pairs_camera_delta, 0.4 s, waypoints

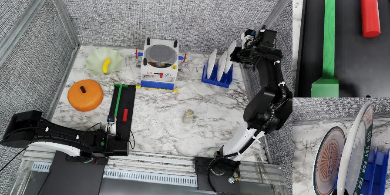R 439 -213 872, -14 -25 96, 97 16 18, 5. L -162 186 866, 5 -12 99, 100 7 -4, 49. Camera 871, 1 -51 -86

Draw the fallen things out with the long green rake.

R: position x=-9 y=-2 z=-4 rotation rx=+2.2 ry=-2.7 rz=-0.6 grip=-5 | L: position x=+0 y=+0 z=+0 grip=+1
